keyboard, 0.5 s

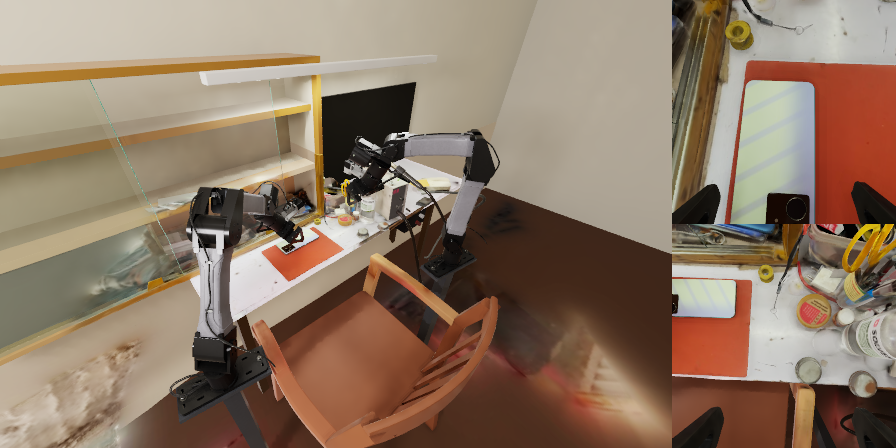R 84 489 851, -33 87 37, 73 -1 68, 92. L -161 623 808, 43 79 45, 70 2 -71, 92. Camera 689, 0 58 81, 100 0 0

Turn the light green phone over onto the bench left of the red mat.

R> r1 L> d11 f9 w10 i1 e3
